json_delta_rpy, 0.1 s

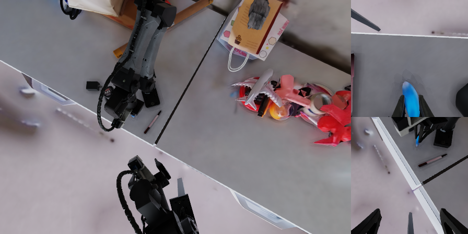R -72 -38 179, -17 62 -77, 97 26 0, 81. L -98 205 40, -19 -21 -96, -73 68 0, 19. Camera 47 3 812, 5 16 -99, 96 -28 0

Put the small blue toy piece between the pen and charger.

{"right": {"grip": 0.88}, "left": {"grip": 0.15}}
